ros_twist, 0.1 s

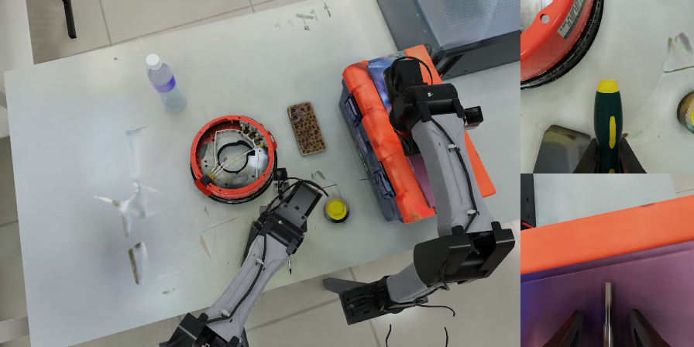R 325 -372 203, -4 -56 -83, -99 14 -5, 46. L 260 -39 73, 28 -14 -95, -19 -98 9, 19. Camera 153 49 949, 24 -7 -97, -26 -97 0

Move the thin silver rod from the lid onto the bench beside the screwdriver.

right_twist: {linear: {x: 0.000, y: 0.000, z: 0.000}, angular: {x: 0.00, y: 0.00, z: 0.00}}
right_gripper: {position: 0.046}
left_twist: {linear: {x: 0.088, y: -0.077, z: -0.094}, angular: {x: 0.25, y: 0.14, z: -0.16}}
left_gripper: {position: 0.000}
